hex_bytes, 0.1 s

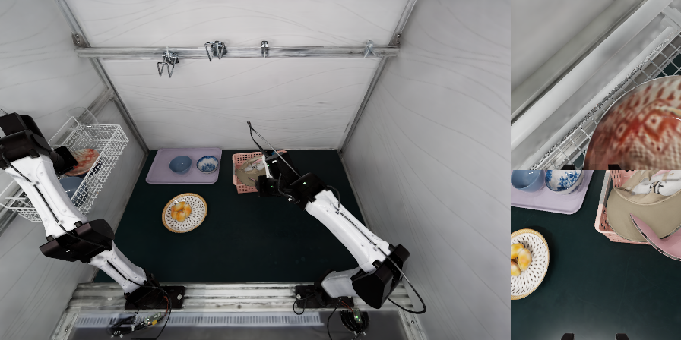R 21 601 431, -43 71 56, 90 33 28, 23. L -619 510 423, -46 80 38, 69 6 72, 18. Camera 883, 0 77 64, 100 0 0

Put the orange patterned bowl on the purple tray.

800800800800800800BB77FF7FF806800800800C9E
